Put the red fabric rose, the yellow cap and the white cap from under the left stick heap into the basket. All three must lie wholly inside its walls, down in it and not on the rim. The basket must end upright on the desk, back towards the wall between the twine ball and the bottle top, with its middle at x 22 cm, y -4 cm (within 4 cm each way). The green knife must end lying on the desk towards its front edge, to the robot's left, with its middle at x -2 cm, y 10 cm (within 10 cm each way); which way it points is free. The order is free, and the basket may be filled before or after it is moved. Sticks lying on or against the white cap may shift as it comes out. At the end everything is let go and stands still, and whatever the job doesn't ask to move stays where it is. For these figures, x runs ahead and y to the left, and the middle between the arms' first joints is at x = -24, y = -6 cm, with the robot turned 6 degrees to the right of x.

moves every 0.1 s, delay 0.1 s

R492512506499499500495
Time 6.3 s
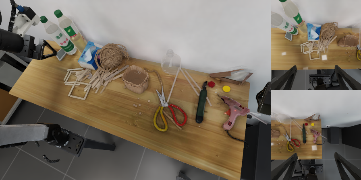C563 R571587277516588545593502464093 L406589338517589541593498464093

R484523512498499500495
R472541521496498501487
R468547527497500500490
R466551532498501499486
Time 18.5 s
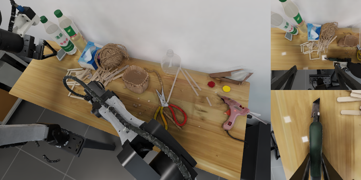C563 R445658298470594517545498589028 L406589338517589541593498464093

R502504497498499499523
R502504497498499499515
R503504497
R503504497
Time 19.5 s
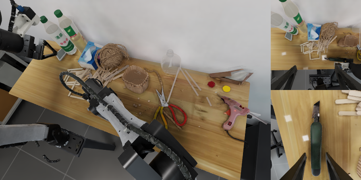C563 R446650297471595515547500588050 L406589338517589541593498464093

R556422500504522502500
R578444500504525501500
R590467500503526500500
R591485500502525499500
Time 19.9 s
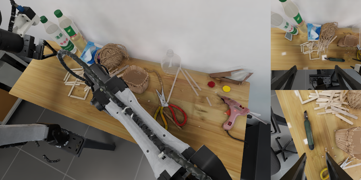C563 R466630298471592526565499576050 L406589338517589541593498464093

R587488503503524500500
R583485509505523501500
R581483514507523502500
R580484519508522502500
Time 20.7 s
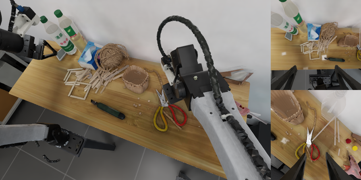C563 R520627307488591539594498533050 L406589338517589541593498464093

R573493529506517502500
R572496534506517501500
R572497536507517501500
R559515533507517501500
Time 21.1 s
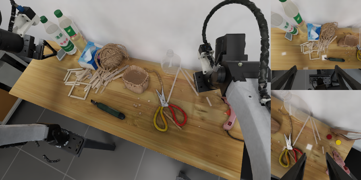C563 R547628314496590543599499510050 L406589338517589541593498464093

R546531530507518501500
R523540521506512501500
R510543514505507500500
R505531510505504499500
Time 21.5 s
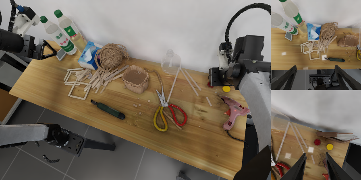C563 R561639320502589545600501495050 L406589338517589541593498464093

R504518511506503498500
R504505512506502498500
R503500509505502498500
R502499506503502498500
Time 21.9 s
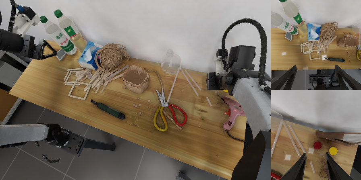C563 R561646322502588548600501494050 L406589338517589541593498464093

R501500503
R501501502
R501501501
R502501501
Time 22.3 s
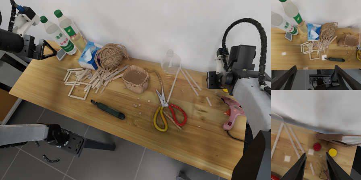C563 R561646323503587549600501493050 L406589338517589541593498464093

R502501501
R502501501
hold
hold
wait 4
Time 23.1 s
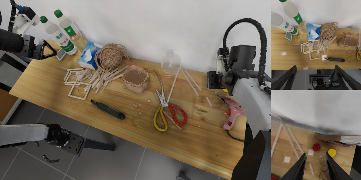C563 R562646323504587549600500492050 L406589338517589541593498464093

hold
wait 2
R501510504
R504520509
R504525509
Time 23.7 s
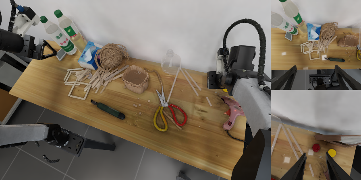C563 R562648324504587549600500492050 L406589338517589541593498464093

R504523506
R503514504
R503507505503499499500
R502505505503499499500
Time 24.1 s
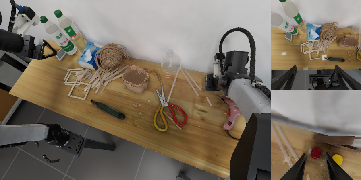C563 R563656324504588547600500492050 L406589338517589541593498464093

R502505504
R502504502
R502503502
R502501502501499500495
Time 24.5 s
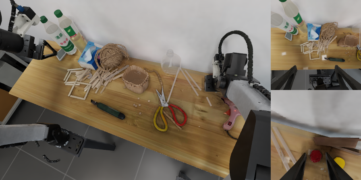C563 R563657325504587549600500492050 L406589338517589541593498464093

R502500501501499500495
R501500501500499500494
R500499501500499500494
R501499500500499500494
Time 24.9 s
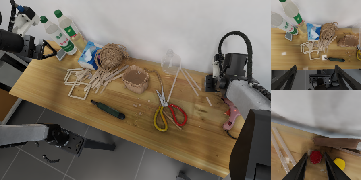C563 R563658325504587549600500492042 L406589338517589541593498464093

R501499500500499500494
R501499500500499500494
R501499501500499500494
R501499501500499500494
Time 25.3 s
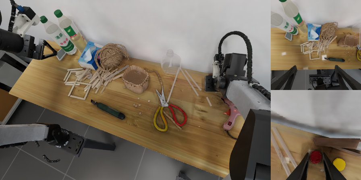C563 R563658325504587549600500492034 L406589338517589541593498464093

R501499500500499500494
R501499501501499500494
R501498501501499500494
R501498501500499500494
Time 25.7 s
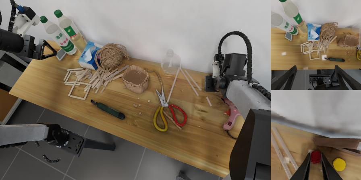C563 R563658325504587549600500492026 L406589338517589541593498464093

R500499500500499500494
R500499500500499500494
R501499500500499500494
R501498500500499500494
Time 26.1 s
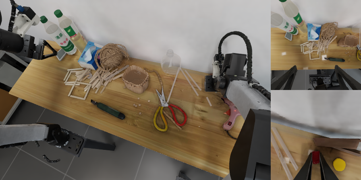C563 R563658325504587549600500492018 L406589338517589541593498464093

R501498500500499500494
R500499500500499500495
R501499500500499500495
R501499500500499500495
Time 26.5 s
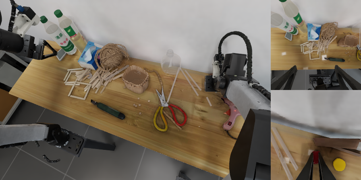C563 R563658325504587549600500492014 L406589338517589541593498464093

R501499500500499500495
R500485499503499499507
R500472499506499498500
R500454497511499497500
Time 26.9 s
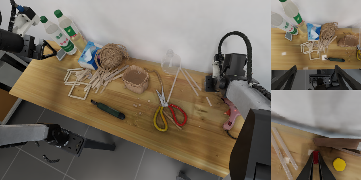C563 R563658325504587549600500492014 L406589338517589541593498464093

R500434498516499495500
R501424500518499494500
R501424501519499494500
R500441499514499496500
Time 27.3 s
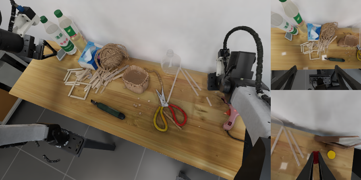C563 R562639324508578562600497491014 L406589338517589541593498464093

R500458497510499497500
R500490497502499499500
R500515497496499501500
R500517497495499501500
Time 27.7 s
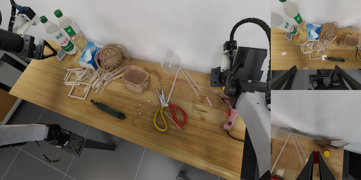C563 R562633324509575566600496491014 L406589338517589541593498464093

R500513498496499501500
R500503498
R500497499
R500497499
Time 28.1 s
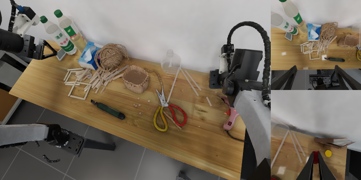C563 R562637324508577563600496491014 L406589338517589541593498464093

R500497499
R500497499
R500497499
R500497499
R500497499
R500497499
R500497499
R500496500
R500496500
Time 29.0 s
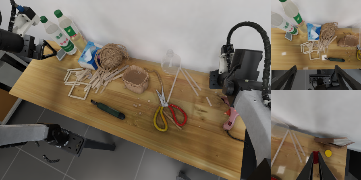C563 R562637323508578563600496492014 L406589338517589541593498464093

R501496500
R501496500
R501496501
R500496501
R500496501
R491483499500502502500
R482469498499503505500
R461456499497505509500
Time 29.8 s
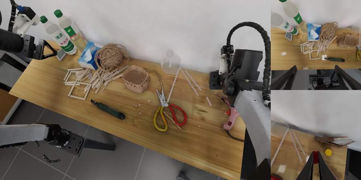C563 R561637322507580560600498491014 L406589338517589541593498464093

R442446502497507511500
R426454499494508513500
R422468494491511514500
R423482493488513515500
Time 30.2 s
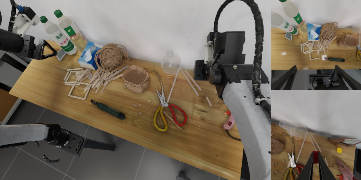C563 R538621325497580559599510492014 L406589338517589541593498464093

R425488497488515514500
R425496504487516514500
R426503509486516514500
R426506513486516514500
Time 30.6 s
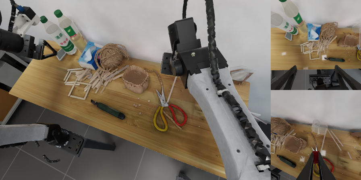C563 R510615327488585552596524484014 L406589338517589541593498464093

R427506517487515513500
R429511519488514512500
R430517519487513510500
R452530511487511505500
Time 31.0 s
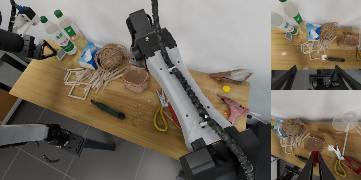C563 R485616335480587545590534473014 L406589338517589541593498464093

R472540504487508500500
R492539496488506497500
R498529498491505497500
R500516500496504498500
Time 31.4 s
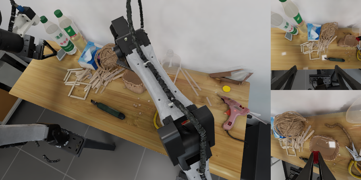C563 R478627336482592536588531465014 L406589338517589541593498464093

R500508501498503499500
R499505501
R499505501
R499505501
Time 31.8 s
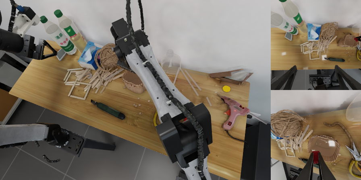C563 R478628336482592535588531464014 L406589338517589541593498464093

R499505501
R499505501
R499505501
R499505501
R499505501
R499505501
R500505502
R500505502
R501503501
hold
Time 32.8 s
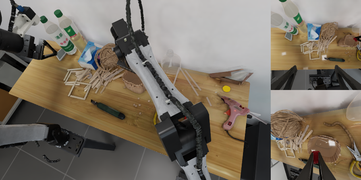C563 R478629336483592534588530462014 L406589338517589541593498464093

hold
hold
hold
hold
hold
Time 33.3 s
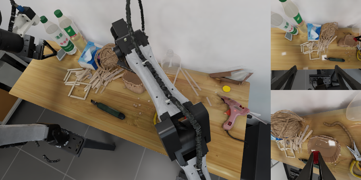C563 R478628336483592534588530462014 L406589338517589541593498464093

hold
hold
hold
hold
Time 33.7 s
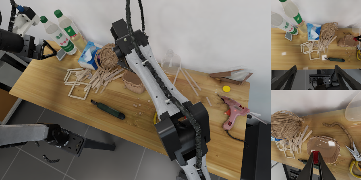C563 R478629336484593534588529462014 L406589338517589541593498464093

hold
R497513504497500499500
R494526507495500498500
R494539507492500496500
R496547501489500495500
R498540496490499496500
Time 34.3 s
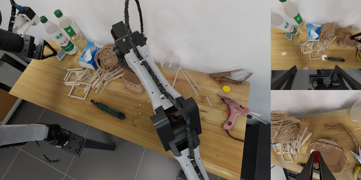C563 R477639340487595529588525460014 L406589338517589541593498464093

R500530494492499497500
R500518493495499498500
R499512495497499499500
R499510496
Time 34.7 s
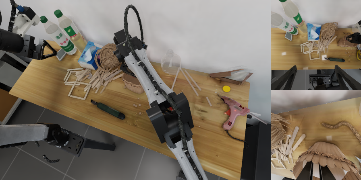C563 R477647339489597523589520459014 L406589338517589541593498464093

R499512496497499499500
R499511496497499499500
R498508496
R498504497
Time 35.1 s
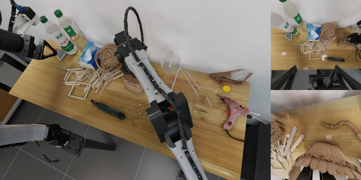C563 R477649339490597522589518458014 L406589338517589541593498464093

R498501497
R498501498
R499502497
R499502497
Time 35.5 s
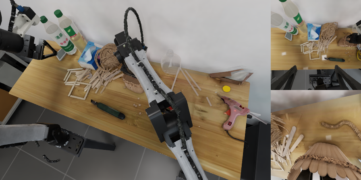C563 R477649339490597522589518458014 L406589338517589541593498464093

R499502497
R499502497
R499502497
R499502497
R499502497
R499502497
R499502497499500500526
R499502497499500500526
R499502497499500500515
R499502497
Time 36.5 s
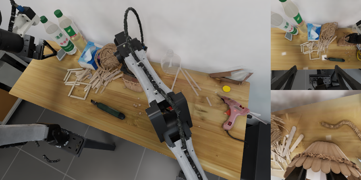C563 R477649339490597522589518458039 L406589338517589541593498464093

R499502497
R499501498
R498484500503499501500
R498467501506500503500
R499440501512500506500
R499412501517500508500
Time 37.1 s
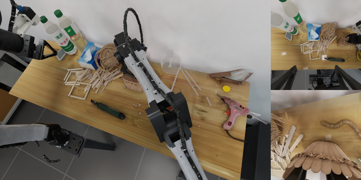C563 R477648338490597522589518459039 L406589338517589541593498464093

R521406494519499507500
R542414488518499505500
R566447478512499500500
R580471483509499497500
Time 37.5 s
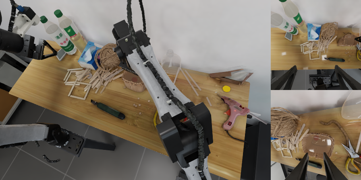C563 R486625331486593533588527461039 L406589338517589541593498464093

R583489485507498494507
R580494484506496493507
R578491484507494492506
R580486485508494492500
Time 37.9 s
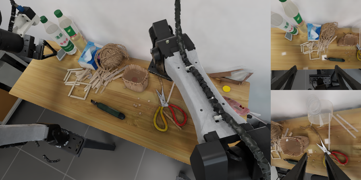C563 R515628323494595532589519459046 L406589338517589541593498464093

R581484488508493492500
R582486489507493491500
R581489490506492491505
R581491490505492491505
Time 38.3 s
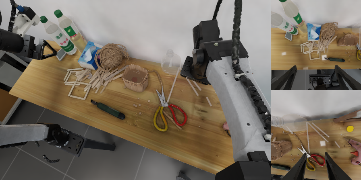C563 R540627319501594534590513459048 L406589338517589541593498464093

R580493491504492491505
R580495492505491490500
R565514497504491490500
R552534503504491491500
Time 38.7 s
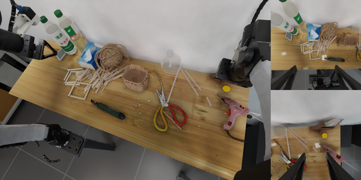C563 R568627315510593534591505460053 L406589338517589541593498464093

R528547505502492494500
R513550508503493496500
R506533510505495497500
R506519512507497497500
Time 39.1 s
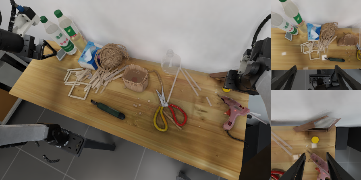C563 R576643312512594532594500465053 L406589338517589541593498464093

R506505513507498497500
R505500510506498498500
R503499506504498499500
R502500504503499500500
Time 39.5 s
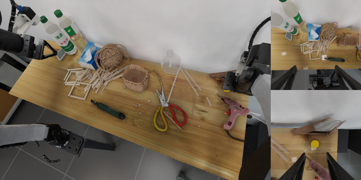C563 R577646315514592536594499466053 L406589338517589541593498464093

R501501502
hold
hold
hold
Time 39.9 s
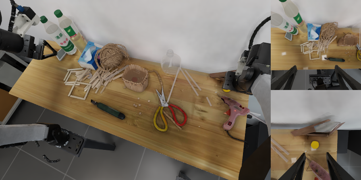C563 R577646315514592537594499466053 L406589338517589541593498464093

R501513503
R501525505
R501531506
R501530506
